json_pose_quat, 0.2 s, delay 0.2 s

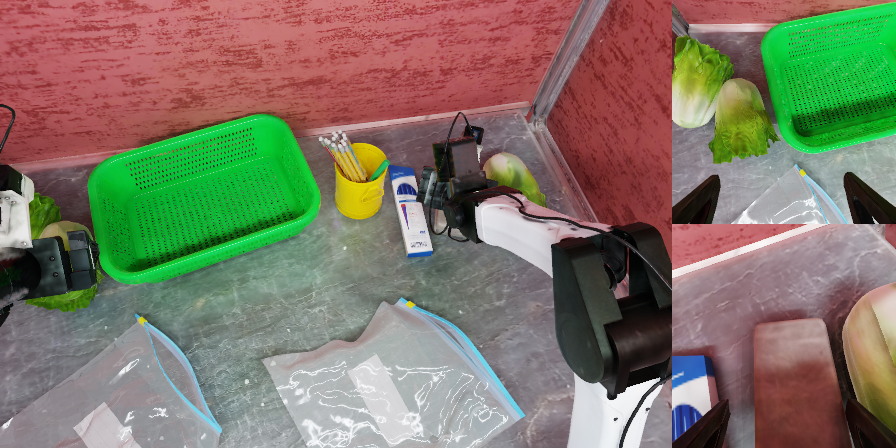R 540 -311 49, 67 -29 -69, -41 -91 -1, 83. L 396 304 224, 63 0 -77, 0 -100 1, 92. Camera 66 -7 750, 52 -9 -85, -16 -99 0
{"right": {"position": [0.540, -0.311, 0.049], "rotation": [0.079, 0.898, -0.193, 0.387], "gripper": 0.083}, "left": {"position": [0.396, 0.304, 0.224], "rotation": [0.003, 0.942, 0.002, 0.337], "gripper": 0.092}}

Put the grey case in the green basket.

{"right": {"position": [0.529, -0.315, 0.021], "rotation": [0.084, 0.911, -0.193, 0.355], "gripper": 0.082}, "left": {"rotation": [0.003, 0.942, 0.002, 0.336], "gripper": 0.093}}
